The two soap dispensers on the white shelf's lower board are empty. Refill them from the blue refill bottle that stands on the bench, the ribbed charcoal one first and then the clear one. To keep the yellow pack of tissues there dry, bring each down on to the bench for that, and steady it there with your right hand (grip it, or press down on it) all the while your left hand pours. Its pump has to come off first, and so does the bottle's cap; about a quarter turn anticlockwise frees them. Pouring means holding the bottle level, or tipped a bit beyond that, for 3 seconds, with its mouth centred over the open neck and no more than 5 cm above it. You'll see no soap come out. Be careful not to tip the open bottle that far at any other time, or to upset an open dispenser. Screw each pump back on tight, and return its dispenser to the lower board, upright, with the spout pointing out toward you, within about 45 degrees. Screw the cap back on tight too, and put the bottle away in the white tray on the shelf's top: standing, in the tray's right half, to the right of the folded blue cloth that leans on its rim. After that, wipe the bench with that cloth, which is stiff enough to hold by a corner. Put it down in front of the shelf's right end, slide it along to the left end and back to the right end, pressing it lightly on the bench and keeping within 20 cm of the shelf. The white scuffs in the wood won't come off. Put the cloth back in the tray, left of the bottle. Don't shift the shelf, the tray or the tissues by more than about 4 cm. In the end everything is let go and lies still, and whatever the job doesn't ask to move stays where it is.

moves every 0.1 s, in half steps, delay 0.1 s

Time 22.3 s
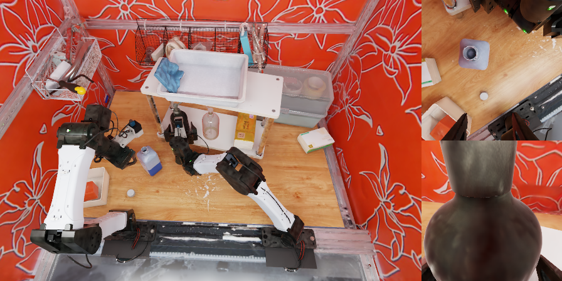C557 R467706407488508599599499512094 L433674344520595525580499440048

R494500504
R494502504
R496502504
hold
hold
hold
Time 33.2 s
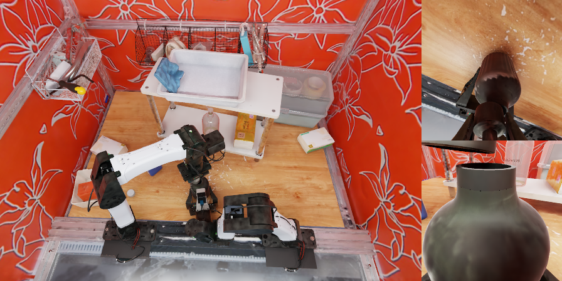C557 R491722336487507599599500513075 L485697335498600498590503543032

L387496531510590492490
L417524534512574491490
L442546541516560489490
L474574539517542487490
L494590542519526485490
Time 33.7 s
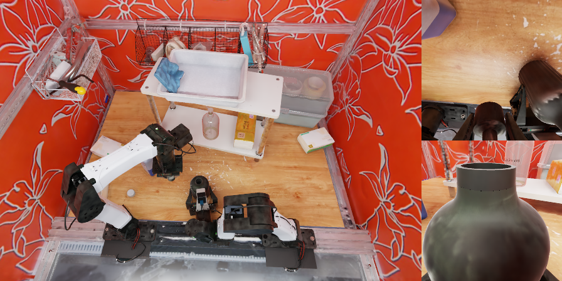C557 R491722336487507599599499513075 L462705339499600497600501504032

L507602534517516485490
L513608529515510487490
L513596523514508489490
L513584521512506491490
L509558520510504494490
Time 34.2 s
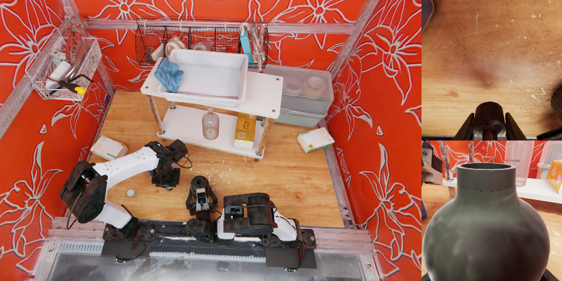C557 R491722336487507599599499513075 L459727337498600495600502497032

L507540516508502494490
L507518516508502494490
L507506516508502494490
L509500518508502494490
L509500516508502494490
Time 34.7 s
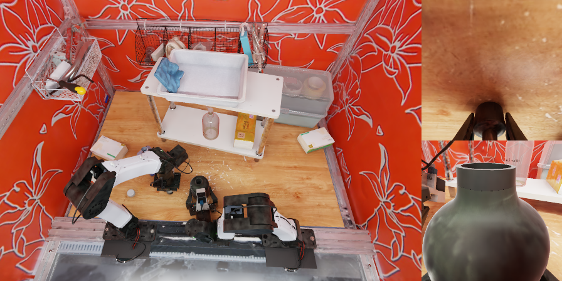C557 R491722336487507599599499513075 L459732337498600495600502497032

L509500516508502494490
L509500516508502496490
L507500514506502496490
L507500514506502496490
L507500514506500496514
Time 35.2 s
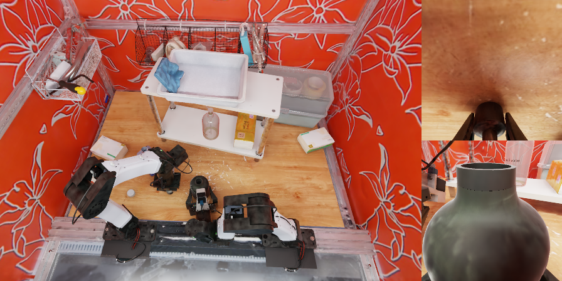C557 R491722336487507599599499513075 L459732337498600495600502496032

L507500514506500496514
L507500514506500496513
L500498506
L496498498
L494498494
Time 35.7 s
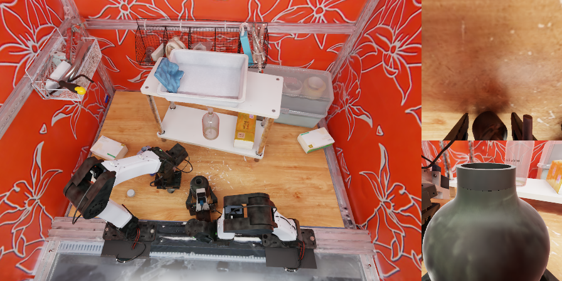C557 R491722336487507599599499513075 L460732340502600499600498496045

L483482481492500508500
L473466467487500513500
L477436477492504510500
L490408496500508504500
L487396515516520497505
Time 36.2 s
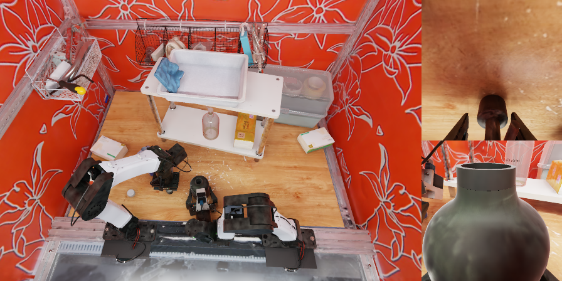C557 R491722336487507599599499513075 L458728337498600494600502496045

L473400519524532495505
L442412511534544493512
L426418509542554488510
L416434504545554486514
L416450496543552486509
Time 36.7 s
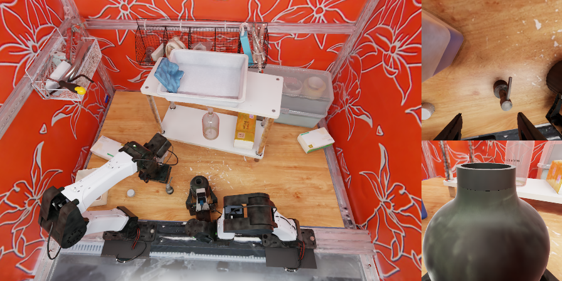C557 R491722336487507599599499513075 L450710341509598516597495478061

L432464495540550488511
L450468498537550486506
L468470505537552484509
L478466511539552484506
L489466517543554482508
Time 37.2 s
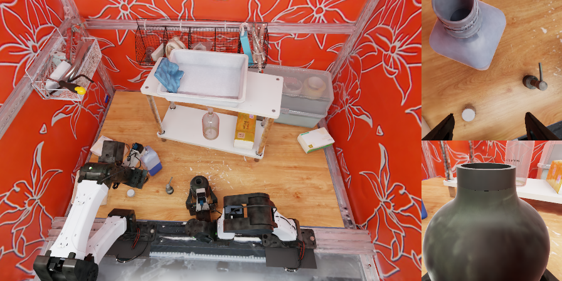C557 R491722336487507599599499513075 L432703341519590539592497462077

L497462522549556482505
L503460534561558479507
L508456546571560477505
L508472550565556471507
L508484552559550467505
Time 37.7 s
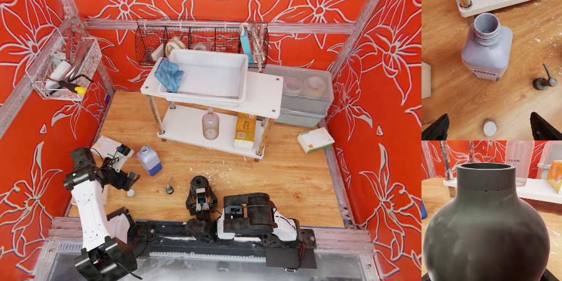C557 R491722336487507599599499513075 L425700345536575555583500445088

L512492542543538470500
L511494532533526475500
L513482521525516485500
L511476516524510491500
L513474511518506493500
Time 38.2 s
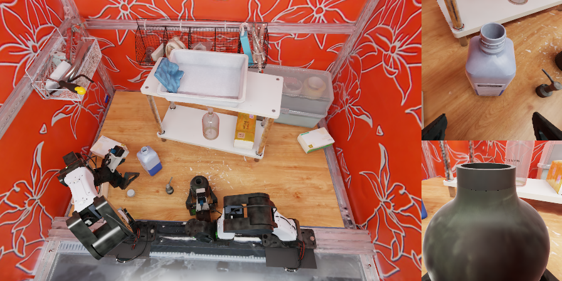C557 R491722336487507599599499513075 L423704350555562556573496432092

L510478510514504491500
L510480508512504491500
L510480508512504491500
L508482508510502492500
L506486506506500494500
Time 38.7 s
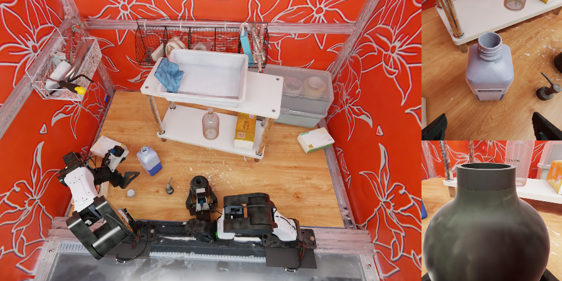C557 R491722336487507599599499513075 L424702351557558558572499430092

L502492504
L500496502
hold
hold
hold
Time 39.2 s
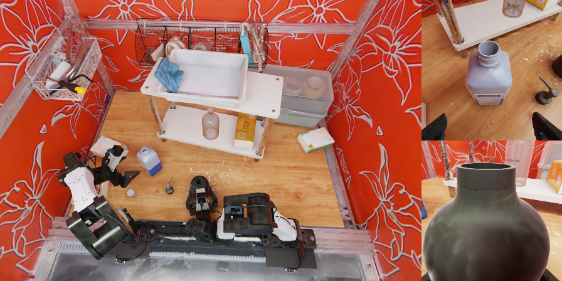C557 R491722336487507599599499513075 L425701352559555559571499430092

L497498520508496498500
L494494540516492495500
L506502550520492491500
L520508551522496489500
L528510553523498487500
L527506557527496487500
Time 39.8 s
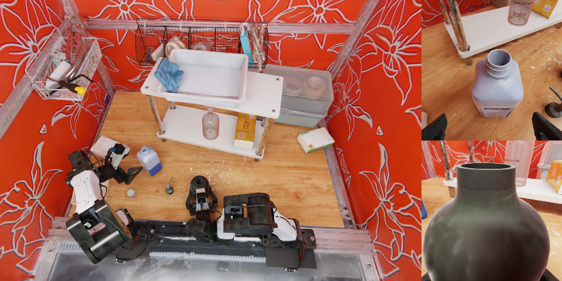C557 R491722336487507599599499513075 L427703357560548564573500432092

L527502557528496489500
L527498557530496489500
L528508539520500489500
L529524519508502490500
L517516511504502494500
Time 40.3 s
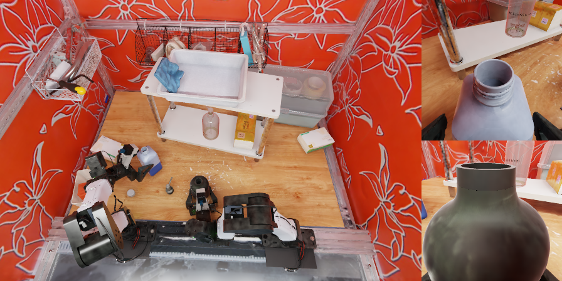C557 R491722336487507599599499513075 L435709363565536567572498431092

L506504510
L499494512506498502500
L500496508506498504500
L500500506
L500502504
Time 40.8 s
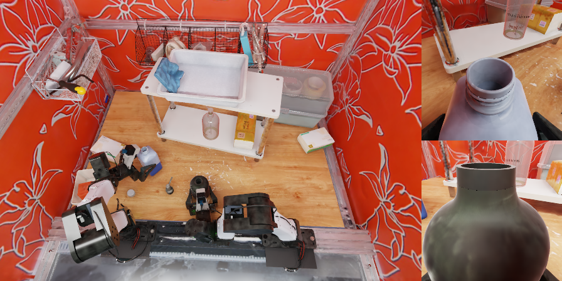C557 R491722336487507599599499513075 L437710364567533566571497430092

L496502502
L496504502
L496504502
L496504500
hold
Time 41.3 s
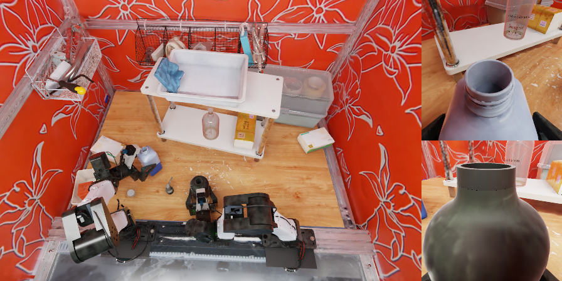C557 R491722336487507599599499513075 L437710364566533567572498430092

hold
hold
L500502500498500500460
L500502500498500500460
L500502498498500498460
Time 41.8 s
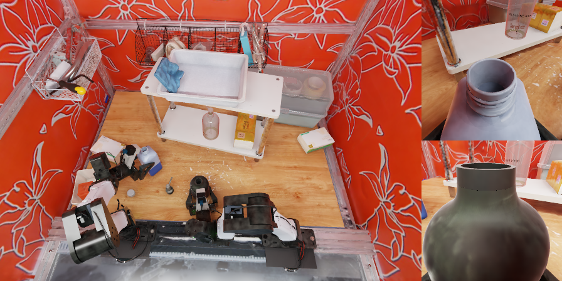C557 R491722336487507599599499513075 L437710364566533568572499431069

L500502500498500500460
L500502500498500500460
L500502500498500500460
L504498492490500496490
L507494484484500493490
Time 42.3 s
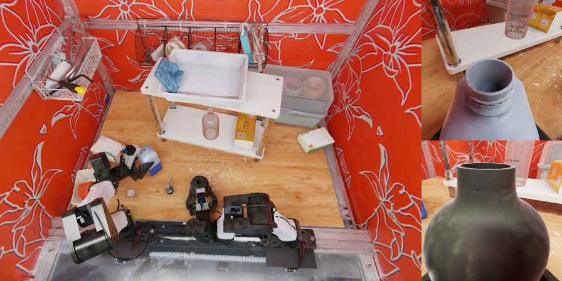C557 R491722336487507599599499513075 L437710364566534568572499431064

L507478482486502503490
L507466480491506512490
L517458479502516536490
L527450477512526556490
L541440476523536571490
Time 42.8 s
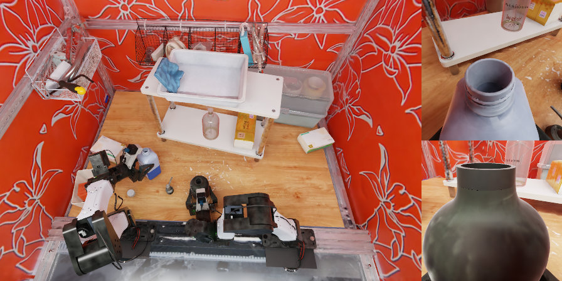C557 R491722336487507599599499513075 L438708360564545562570499429064

L545438474527540577490
L547442476525538575490
L545446480525532571490
L541454484523526565490
L538456488523520561490
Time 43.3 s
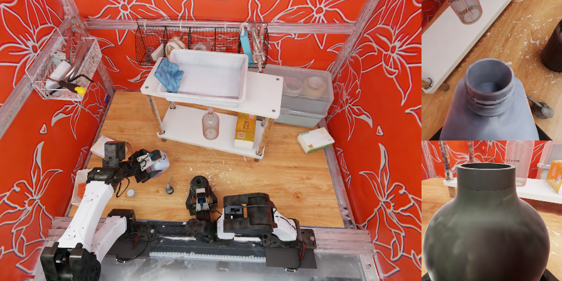C557 R491722336487507599599499513075 L451701352556568548537531413064

L536458494523514557490
L538456498520510553490
L542458496520508553490
L546462494518508553490
L550462496518512553490
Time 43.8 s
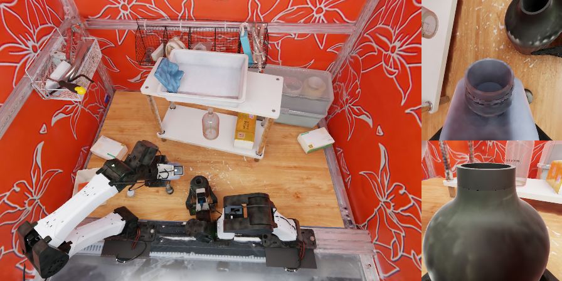C557 R491722336487507599599499513075 L463699342535585539499542409064

L548462500518512553490
L543456512522508535490
L539456518519504519490
L521462523516496505490
L511466524516492499490
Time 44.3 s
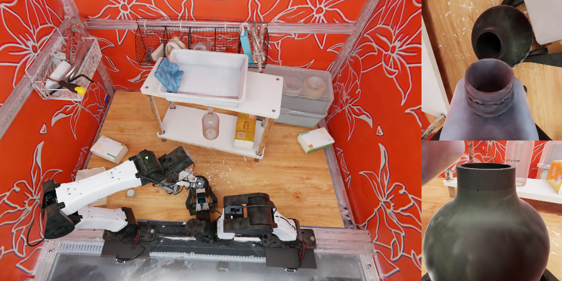C557 R491722336487507599599499513075 L473698338514592537471539413064

L507468522514492495490
L509470520514494493490
L511470522514494491490
L513470521514494491490
L513472519512496491490
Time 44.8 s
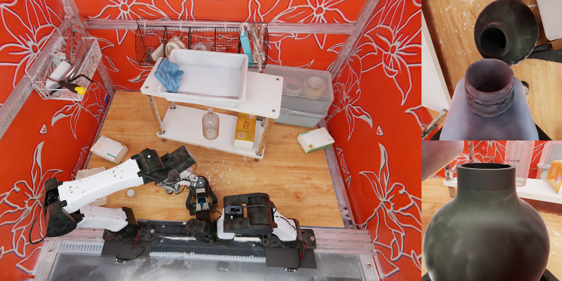C557 R491722336487507599599499513075 L473697339511591540472541413064

L511480514510498492490
L508488510506498494490
L504494504
hold
hold
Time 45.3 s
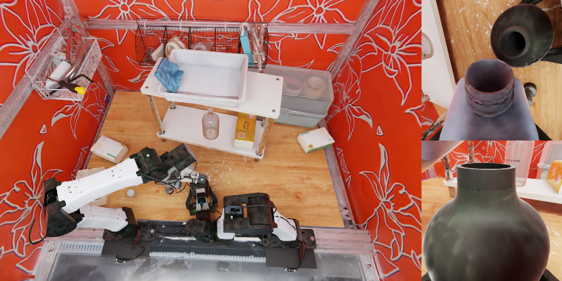C557 R491722336487507599599499513075 L474694341513589543475545414064

hold
L488496503506496510490
L476494507513492523490
L476494507518494535490
L480496505518494545490
L482498503518496549490
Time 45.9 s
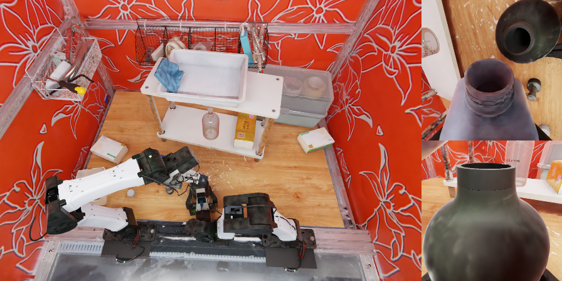C557 R491722336487507599599499513075 L474692341507587549472549417064

L478494503518496551490
L478490503518496547490
L482490505516498543490
L482494503512498538490
L482500503507500530490
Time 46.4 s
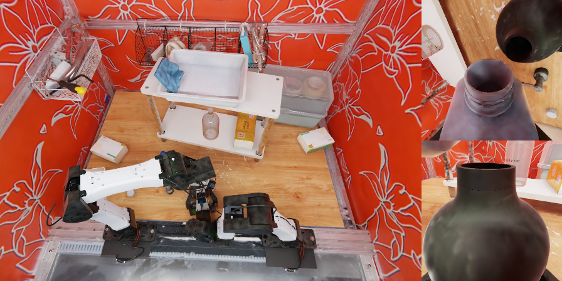C557 R491722336487507599599499513075 L478690341491581557462550423064

L476502503505498526490
L472502503505498522490
L472502503503498520490
L474504503503500520490
L474504503503500520490
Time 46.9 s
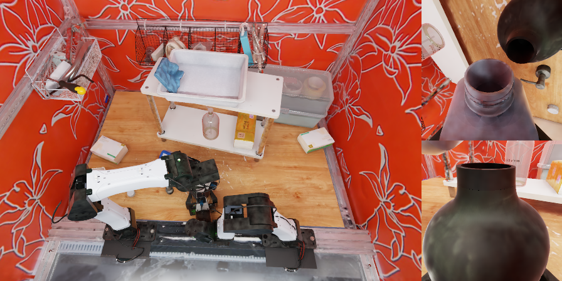C557 R491722336487507599599499513075 L478690341488580559460550423064

L474504503503500520490
L478504501501500518490
L482504501501500514490
L488502499500500508490
L494502500
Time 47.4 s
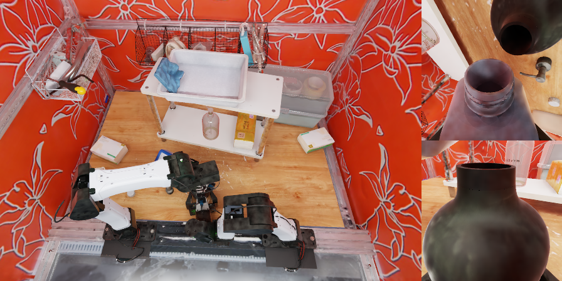C557 R491722336487507599599499513075 L476690341482578560456548424064

hold
hold
hold
hold
hold
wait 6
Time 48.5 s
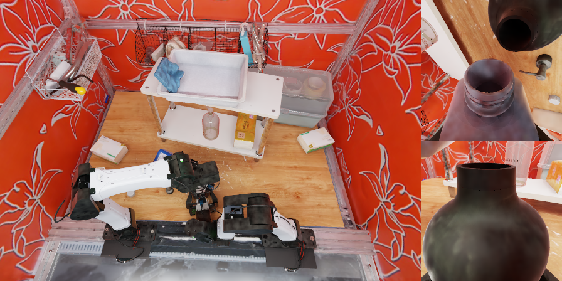C557 R491722336487507599599499513075 L475690341481578560456548424064

hold
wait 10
L516506495491504486490
L530514493485506473490
L534518491476508457490
L530514491474508447490
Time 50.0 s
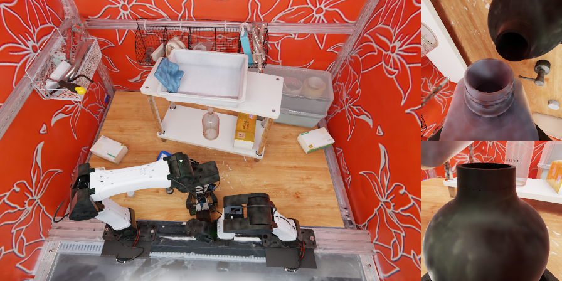C557 R491722336487507599599499513075 L477692341485580558458548423064

L532506493473508435490
L540502492473510427490
L540500492474510419490
L538496494476512413490
L520488503482510411490
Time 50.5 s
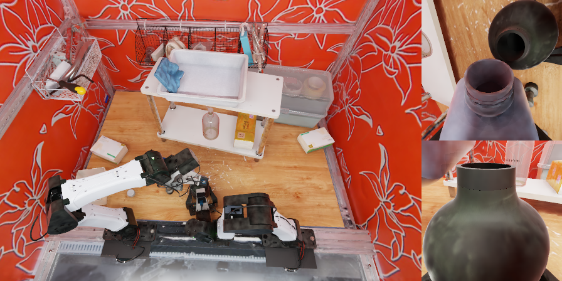C557 R491722336487507599599499513075 L474697341512588545476547415064

L507476514488508410490
L499462524496504412490
L499452532502504414490
L504446536506504416490
L504440540510504417490
